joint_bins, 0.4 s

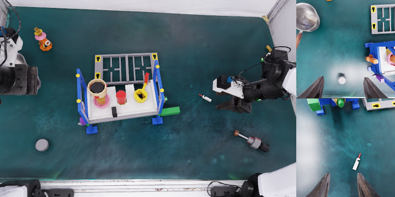R joints -10 95 59 -52 -38 -93, 298 -252 83, 14 61 -78, 98 -17 5, 47. L joints 1 72 74 -69 1 1, 274 310 223, 40 -1 -91, -1 -100 1, 61. Camera -14 21 724, 44 -5 -90, -2 -100 5

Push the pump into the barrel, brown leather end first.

103 110 116 120 147 120 132 128 128 128 128 128 128 168
